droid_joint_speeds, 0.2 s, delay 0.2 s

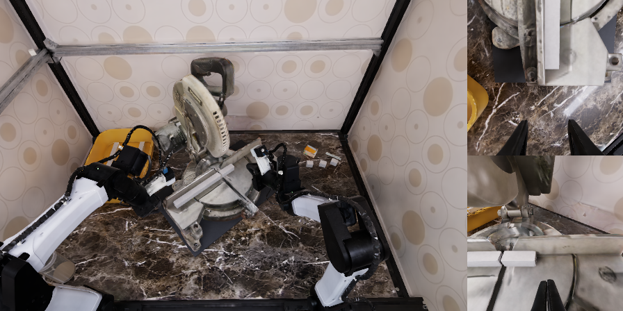R joints 14 97 45 31 -24 -7, 431 -123 149, 72 61 -32, 64 -77 -4, 0. L joints -20 81 70 -62 6 29, 278 182 169, 23 -21 -95, -77 -64 -4, 44. Camera -129 -65 882, 64 0 -77, -1 -100 -1

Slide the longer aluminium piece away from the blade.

[0.00, 0.04, -0.01, 0.02, 0.01, -0.02, 1.00, 0.04, -0.02, 0.00, -0.04, 0.01, 0.04, 0.55]
